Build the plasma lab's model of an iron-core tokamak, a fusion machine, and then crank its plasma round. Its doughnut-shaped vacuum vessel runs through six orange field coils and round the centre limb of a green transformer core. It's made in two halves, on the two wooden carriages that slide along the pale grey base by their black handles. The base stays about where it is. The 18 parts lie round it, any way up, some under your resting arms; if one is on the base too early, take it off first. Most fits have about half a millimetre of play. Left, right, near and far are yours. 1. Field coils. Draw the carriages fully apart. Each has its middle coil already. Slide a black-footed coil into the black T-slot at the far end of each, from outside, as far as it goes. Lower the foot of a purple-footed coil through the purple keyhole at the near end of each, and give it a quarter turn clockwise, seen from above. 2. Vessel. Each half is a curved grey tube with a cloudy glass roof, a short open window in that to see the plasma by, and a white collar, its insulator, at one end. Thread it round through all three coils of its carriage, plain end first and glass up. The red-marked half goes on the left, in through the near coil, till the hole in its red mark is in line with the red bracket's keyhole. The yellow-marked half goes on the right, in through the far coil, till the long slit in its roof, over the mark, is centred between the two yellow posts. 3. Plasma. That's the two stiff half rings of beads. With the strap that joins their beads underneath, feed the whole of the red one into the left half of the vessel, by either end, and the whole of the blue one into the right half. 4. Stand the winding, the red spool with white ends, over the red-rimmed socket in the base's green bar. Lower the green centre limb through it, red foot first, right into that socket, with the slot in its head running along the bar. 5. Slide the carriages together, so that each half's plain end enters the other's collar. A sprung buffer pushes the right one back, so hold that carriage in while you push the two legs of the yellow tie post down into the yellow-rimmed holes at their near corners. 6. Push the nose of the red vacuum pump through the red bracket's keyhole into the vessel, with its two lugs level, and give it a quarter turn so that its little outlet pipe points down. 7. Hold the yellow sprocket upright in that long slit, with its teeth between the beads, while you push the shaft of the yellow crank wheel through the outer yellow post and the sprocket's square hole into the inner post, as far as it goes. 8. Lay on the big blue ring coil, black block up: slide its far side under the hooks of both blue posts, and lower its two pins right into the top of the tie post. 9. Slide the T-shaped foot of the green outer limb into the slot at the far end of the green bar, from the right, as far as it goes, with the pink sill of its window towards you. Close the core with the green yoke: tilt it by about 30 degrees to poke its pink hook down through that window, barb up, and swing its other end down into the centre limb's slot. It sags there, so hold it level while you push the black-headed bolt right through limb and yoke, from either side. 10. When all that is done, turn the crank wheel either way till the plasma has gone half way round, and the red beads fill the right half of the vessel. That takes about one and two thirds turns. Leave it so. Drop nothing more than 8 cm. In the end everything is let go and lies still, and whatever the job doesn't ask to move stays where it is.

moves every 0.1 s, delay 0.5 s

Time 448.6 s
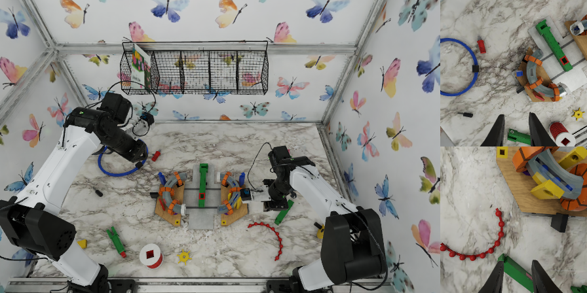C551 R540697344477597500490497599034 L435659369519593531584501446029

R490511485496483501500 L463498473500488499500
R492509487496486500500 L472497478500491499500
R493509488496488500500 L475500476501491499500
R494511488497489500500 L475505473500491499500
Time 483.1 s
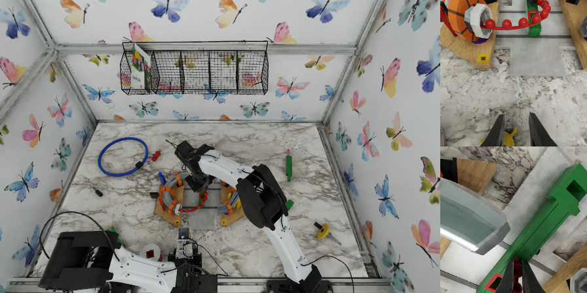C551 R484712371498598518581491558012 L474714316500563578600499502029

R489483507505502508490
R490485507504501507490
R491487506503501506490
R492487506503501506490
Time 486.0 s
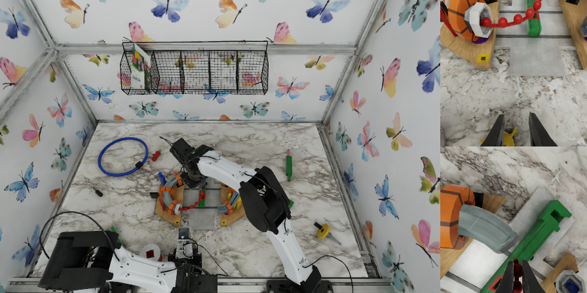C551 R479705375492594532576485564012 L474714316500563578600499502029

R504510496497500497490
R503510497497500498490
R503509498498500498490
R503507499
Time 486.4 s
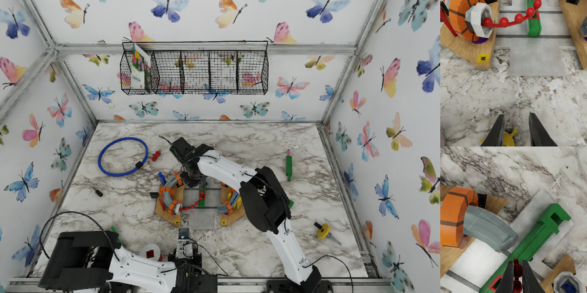C551 R479704376491594532574485566012 L474714316500563578600499502029

R502506500
R502506500
R502505500
R502505500
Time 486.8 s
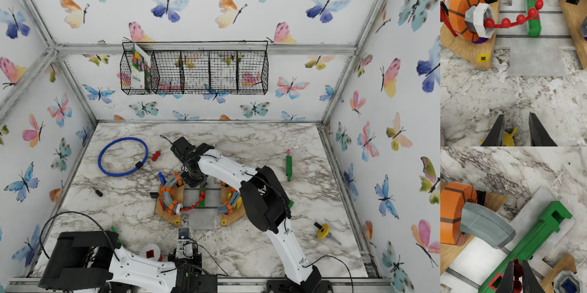C551 R479705375491595529574486566012 L474714316500563578600499502029

R502504500
R502504500
R502504500
R502504500
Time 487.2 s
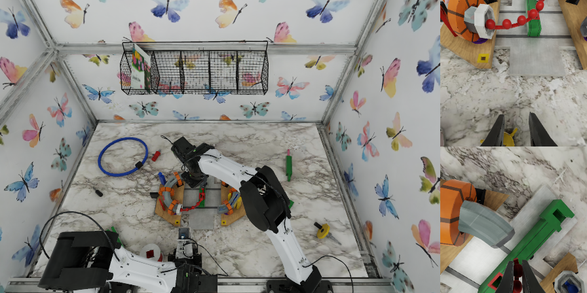C551 R479706375492595529574487566012 L474714316500563578600499502029

R501504500
R501504499
R501503498500502499490
R501503496500504499490
R502502496500505499490
R504501496500506499490
R504500497500507499490
R505500497500508499490
R504500498500508499490
R504501498501508499490
R503501497501509500490
R502502497501509500490
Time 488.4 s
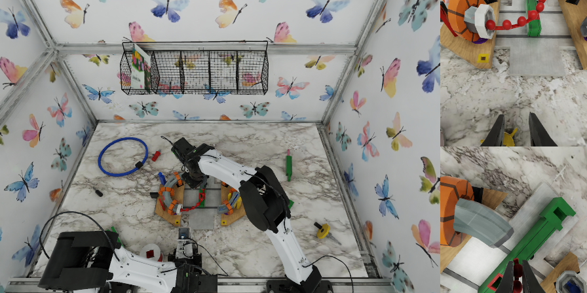C551 R480706375493596528575487565012 L474714316500563578600499502029

R501499497502509500490
R501497497502509500490
R500496498502508501490
R499496499502506501490
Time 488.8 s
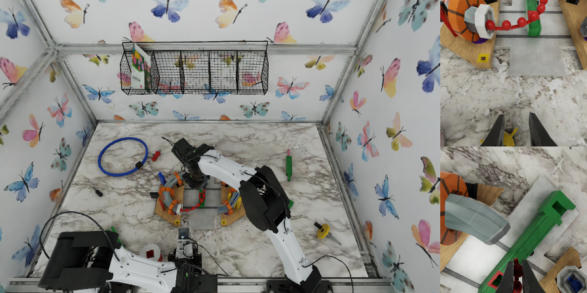C551 R481707374495596527578487561012 L474714316500563578600499502029

R498495499502505501490
R497495500503504501490
R497495500503504501490
R497495500502503501490
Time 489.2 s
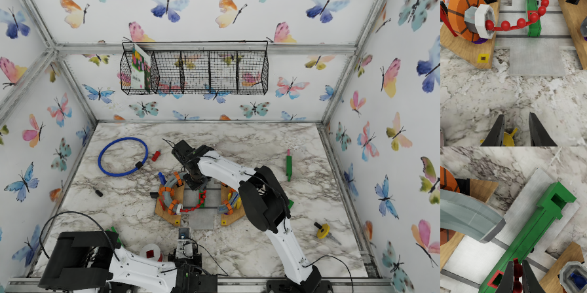C551 R483708373498596527581486557012 L474714316500563578600499502029

R497495501502502502490
R497495501
R497496501
R497495501
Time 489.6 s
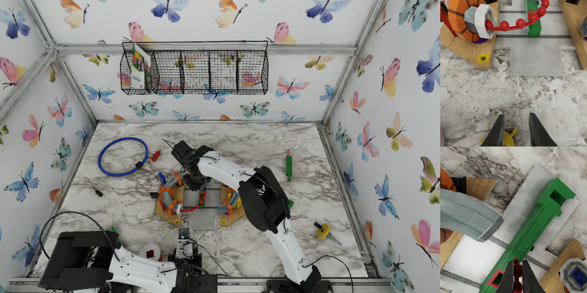C551 R483708373499596527582486555012 L474714316500563578600499502029

R497496501
R498495501
R498495501
R498495501
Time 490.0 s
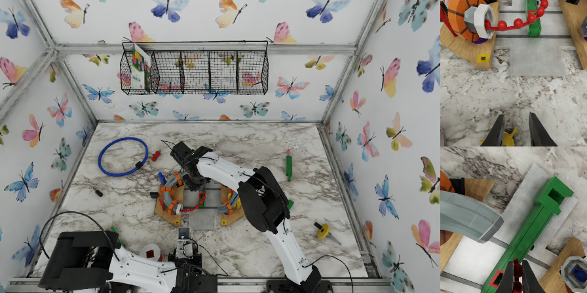C551 R483708372499596528583485553012 L474714316500563578600499502029

R498495501
R498495501
R498496501
R499496500
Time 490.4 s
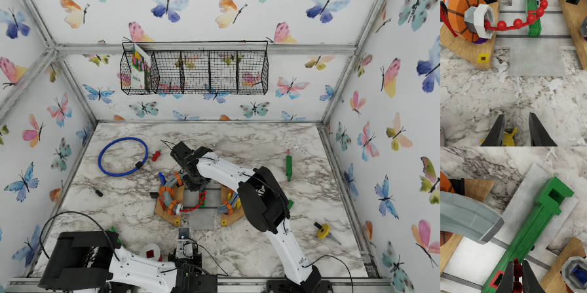C551 R483708372499596529584485553012 L474714316500563578600499502029

R499496500
R500496500
R501497501
R500497500
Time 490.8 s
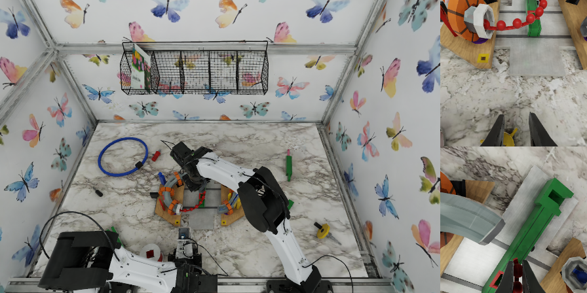C551 R482708373499596529584485553012 L474714316500563578600499502029

R501497500
R501498500
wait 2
R503499498500506499509
R505500496500511498500
R506500494500515498500
R506500493501517499500
R506500493501518499500
R506500492500518499500
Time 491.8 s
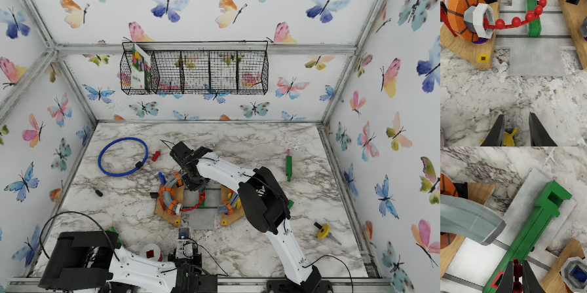C551 R482707373499595530584485552012 L474714316500563578600499502029

R507500491499518499500
R506500490499518499500
R505500491500518499500
R504500491500518499500
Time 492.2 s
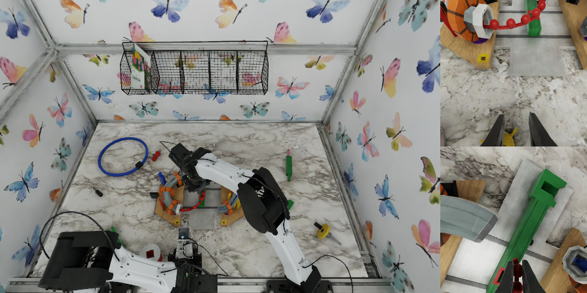C551 R483707371503595530591485540012 L474714316500563578600499502029

R503500492500518499500
R502501492500518499500
R501502492500518499500
R501505491499518499500
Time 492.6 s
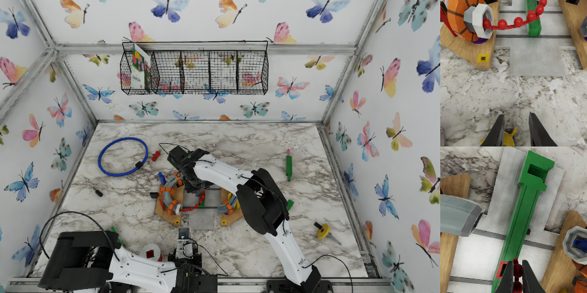C551 R485708368508596528595485526012 L474714316500563578600499502029

R500508491499518499500
R501511490498518499500
R500514488498519498500
R500516485497519498500
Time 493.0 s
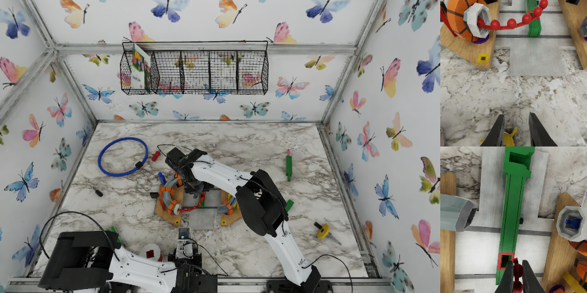C551 R486705365513595527598484508012 L474714316500563578600499502029

R500518486496514497500
R500520486494509496500
R500521487493504495500
R501522487493502495500
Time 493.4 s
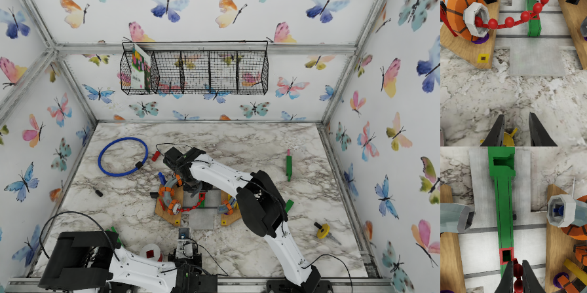C551 R486703364514595528599487494012 L474714316500563578600499502029

R501523487493501495500
R501523487493501495500
R501521487493500495500
R500500500500500500500
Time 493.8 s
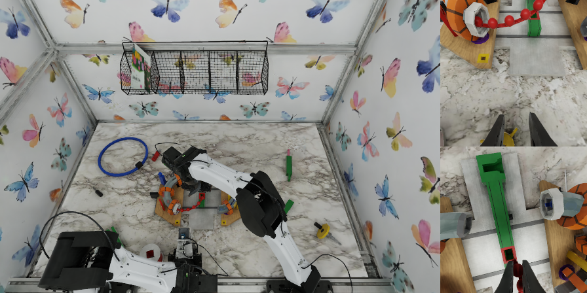C551 R486702364516594529597490480012 L474714316500563578600499502029

R500500500500500500500
hold
hold
R499502499499494499500
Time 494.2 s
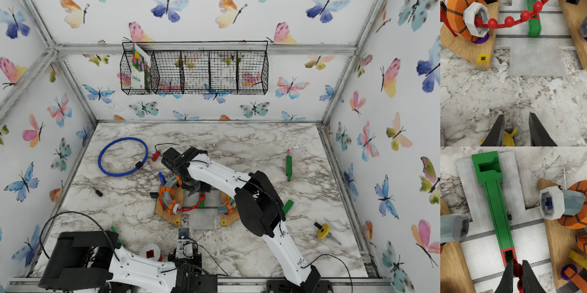C551 R486703364517594528597489478012 L474714316500563578600499502029

R498504499497488498500
R498507499496483496500
R497509499495479496500
R497508499496480496500
R498507500496483497500
R497505502497485499500
R497504502498486499500
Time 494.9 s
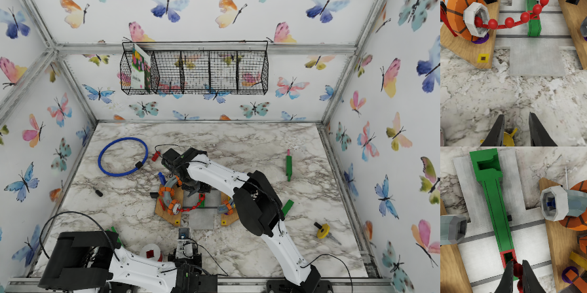C551 R486704364518594528597488480012 L474714316500563578600499502029

R497503502498489500500
R497502502498492501500
R497500502499494501500
R498500502499495502500
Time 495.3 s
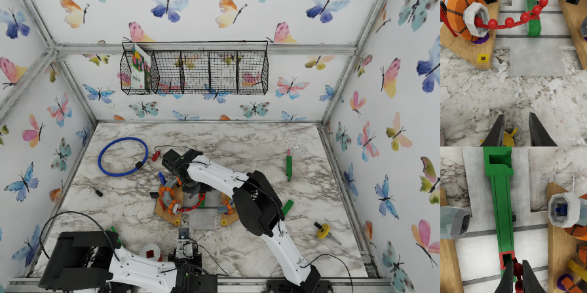C551 R486705365517594528598484493012 L474714316500563578600499502029

R498500502499495502500
R498500501499496502500
R498498501
R498496501
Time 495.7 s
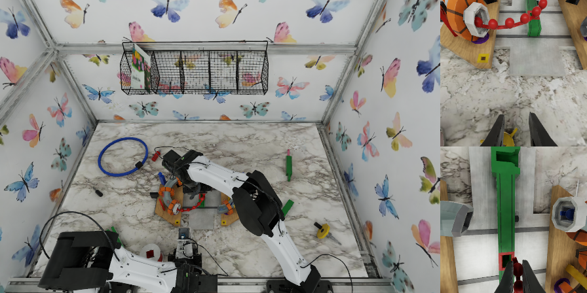C551 R486706365517594528598482500012 L474714316500563578600499502029

R499496501
R499495501
R499495501
R498496501
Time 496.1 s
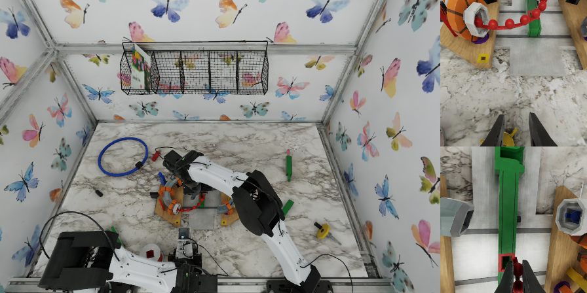C551 R486707365516595527598482504012 L474714316500563578600499502029

R499497501
R499498501
R499498501
hold
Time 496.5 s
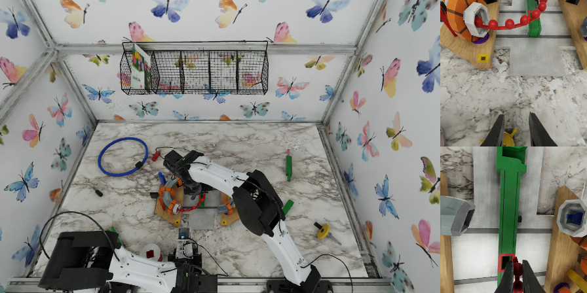C551 R486707365516595527598482506012 L474714316500563578600499502029

hold
hold
R499499499500504500500
R500500497500507500500
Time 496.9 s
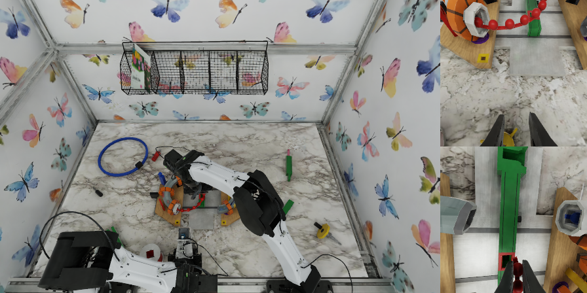C551 R486707365515595528598483506012 L474714316500563578600499502029

R500499496500509500500
R500499495500510500500
R499500494500511500500
R499502493500512500500
R499505492500512499500
R499507490499512498500
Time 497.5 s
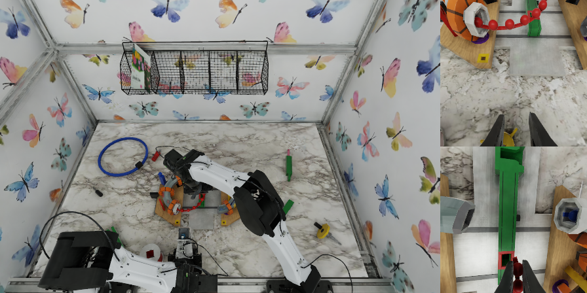C551 R486706364516595527599483502012 L474714316500563578600499502029

R499508489499511498500
R499510488498511497500
R499512488498508496500
R499513489497505496500
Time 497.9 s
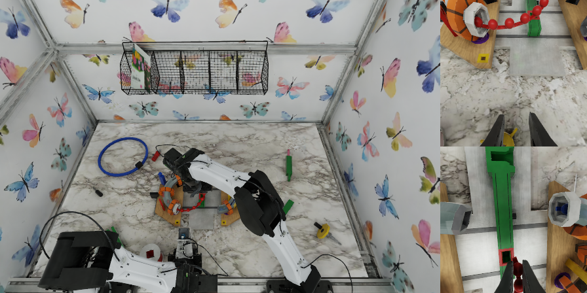C551 R486705364516595526599485494012 L474714316500563578600499502029

R499515489497503495500
R499516489497501495500
R499516489496501495500
R499516489496500495500
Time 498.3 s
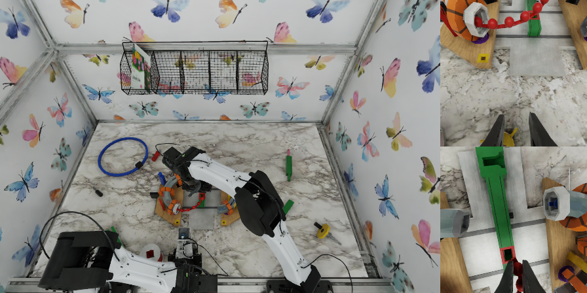C551 R486703364516595526598488483012 L474714316500563578600499502029

R499516489496500495500
R500516489496500495500
R500516490496499495500
R499516489496499495500
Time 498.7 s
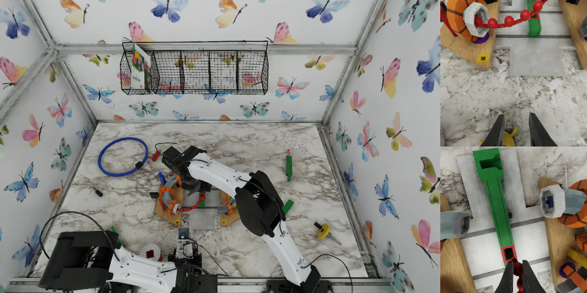C551 R485702364516595527597489480012 L474714316500563578600499502029

R499516493496494495500
R499516496496489495500
R499516499496485494500
R499515498496485494500
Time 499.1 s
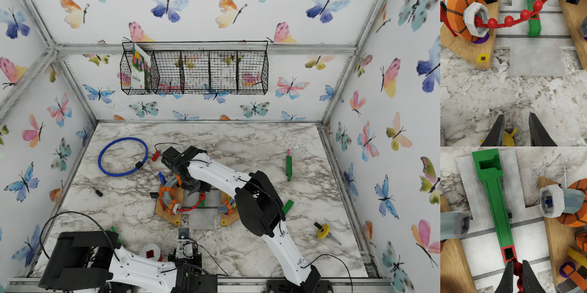C551 R485702364517595527597489479012 L474714316500563578600499502029

R501515498496486495500
R501516498497487495500
R501514500497488496500
R500510501498489497500
R500508500498491497500
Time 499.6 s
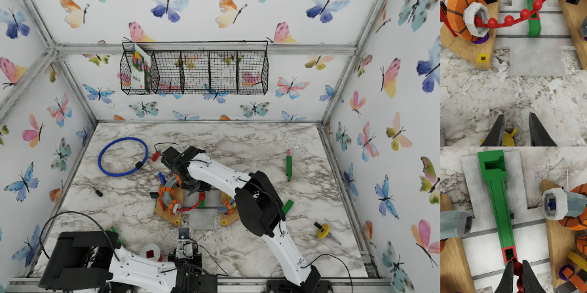C551 R485702364516595528598488486012 L474714316500563578600499502029

R501508500498493498500
R501507499498495498500
R501507499498496498500
R501507499498496498500
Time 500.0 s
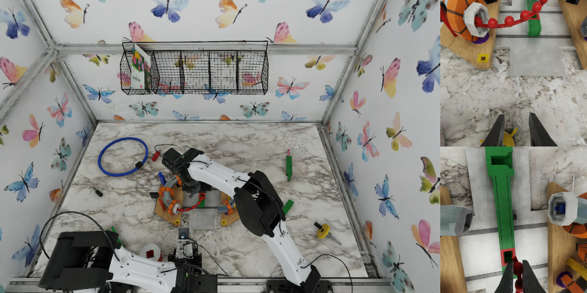C551 R485704364516595528599485493012 L474714316500563578600499502029

R501507499498497499500
R501506499
R501505499
R500503499
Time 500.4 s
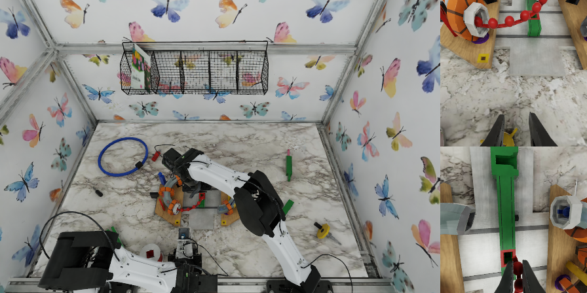C551 R485704365516595528599484498012 L474714316500563578600499502029

R500502500
hold
hold
hold
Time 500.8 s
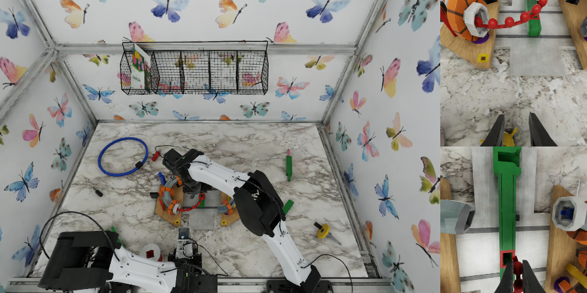C551 R485706364516595527599484501012 L474714316500563578600499502029

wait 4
R500501498500504499500
R501501496500507499500
R500500495500509500500
R500498494501511500500
R499497494501511500500
R498496492501512500500
R499497491501512500500
R499497489501513500500
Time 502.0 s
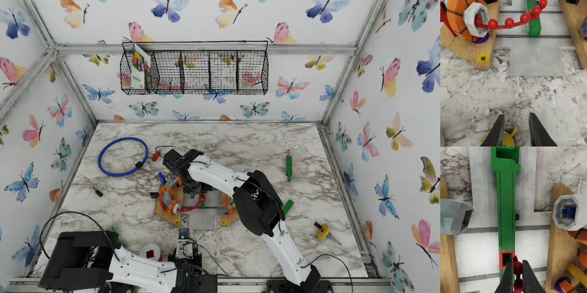C551 R486707364517595526599483498012 L474714316500563578600499502029

R499497489501510499500
R499497490500506499500
R499498490500504498500
R499498490499502498500
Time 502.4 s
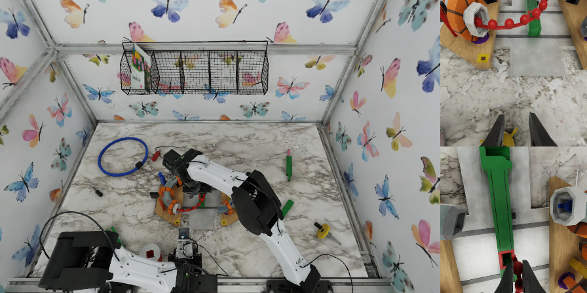C551 R486707364518595524598484488012 L474714316500563578600499502029

R499498490
R499497490
R499497490
R499498490
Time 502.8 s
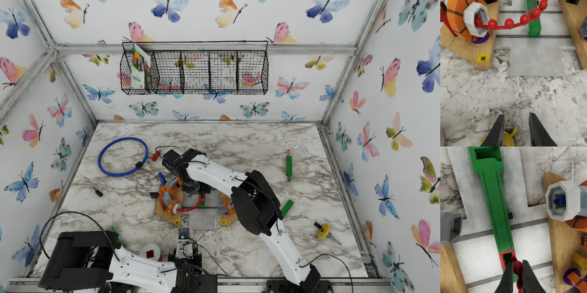C551 R486707364518595524597486481012 L474714316500563578600499502029

R499499493499496497500
R499501495499492497500
R498502498500488497500
R498503499500487497500
R498501500500487498500
R498497501501489499500
R498495502501490499500
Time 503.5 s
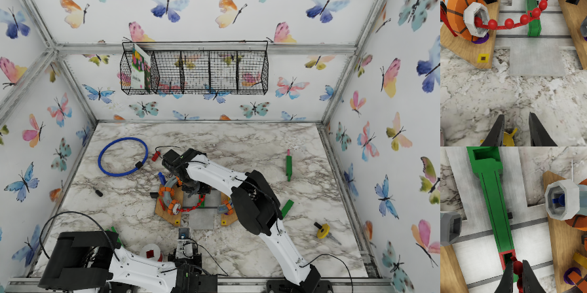C551 R486707364518595524597486481012 L474714316500563578600499502029

R498493503502490499500
R499492502502493500500
R500492502502495500500
R499491502502497501500
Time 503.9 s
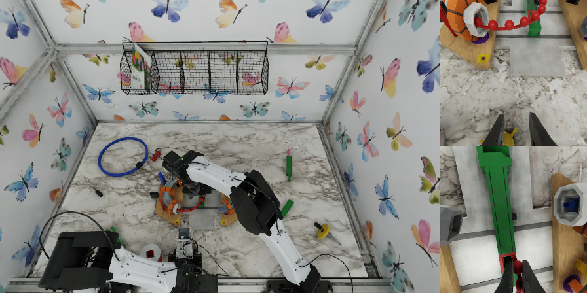C551 R486709364518595525598484490012 L474714316500563578600499502029

R500489502502498501500
R500489502503498501500
R500490502
R500490502
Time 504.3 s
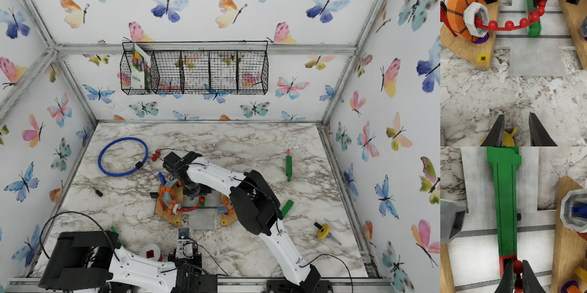C551 R486710364518595525598482498012 L474714316500563578600499502029

R500489502
R500491502
R500494501
R500498501
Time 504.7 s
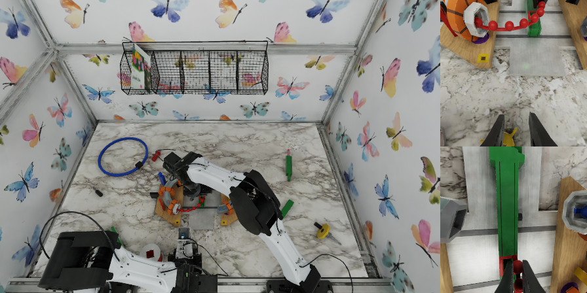C551 R486710364517595525598482500012 L474714316500563578600499502029

hold
hold
hold
R500501499500504500500
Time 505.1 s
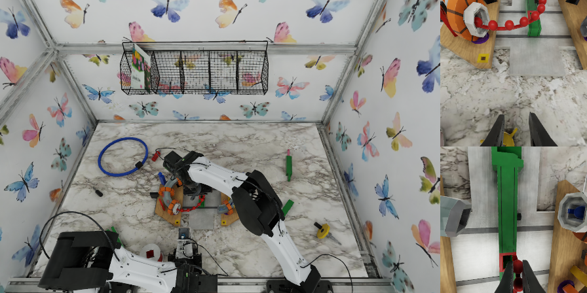C551 R486708364516595526599483500012 L474714316500563578600499502029

R500501498500506500500
R501500496500509500500
R500499495500511500500
R499499494500512500500
R499500494500512500500
R499504492499512500500
R499507491498512500500
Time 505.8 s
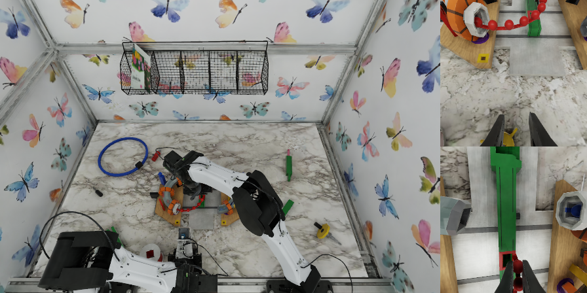C551 R486708363517595526599483498012 L474714316500563578600499502029

R499508491497510499500
R499509491497507498500
R499510492496504498500
R499512492496503498500
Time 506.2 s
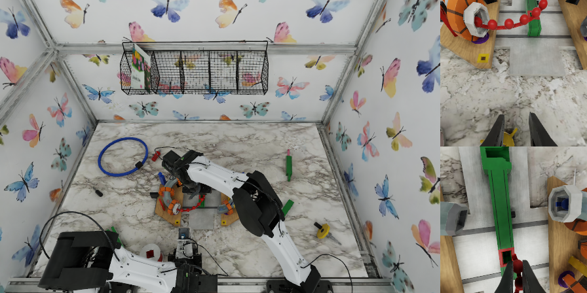C551 R486706363518595527598485489012 L474714316500563578600499502029

R499513492495502498500
R499513492495502498500
R499513492495501497500
R499513492495500498500
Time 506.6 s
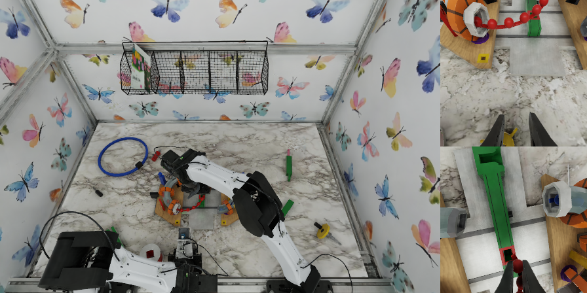C551 R485704363518594528597487481012 L474714316500563578600499502029

R499512492496500498500
R499511492496500498500
R499511492496500498500
R499511491496502498500
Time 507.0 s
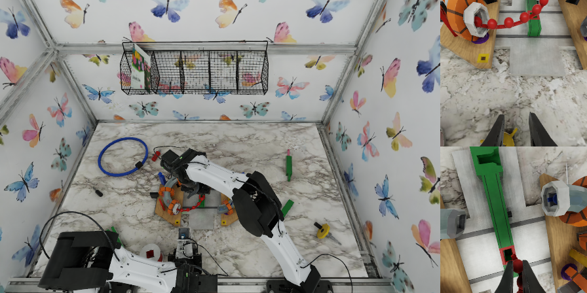C551 R485704363519594527597486480012 L474714316500563578600499502029

R499512489496505499500
R499511487496508499500
R499510485495510499500
R498511484495511499500
R498512482494511499500
